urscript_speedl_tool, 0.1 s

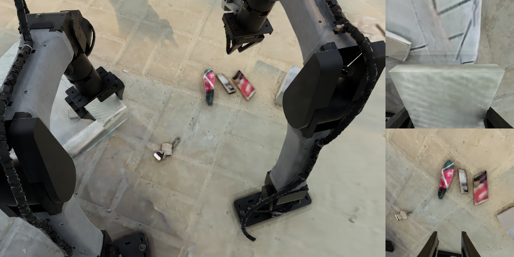R 113 498 421, -17 99 1, 93 16 32, 29. L -212 573 296, 10 99 -7, 73 -2 68, 82. Camera 697, 2 92 38, 100 -2 0

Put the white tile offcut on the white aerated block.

speedl(in_tool([0.000, 0.000, 0.000, 0.00, 0.00, 0.00]), a=5) # right
rq_move(173) # right
speedl(in_tool([0.124, -0.059, -0.020, 0.07, 0.05, 0.36]), a=5) # left
rq_move(144) # left
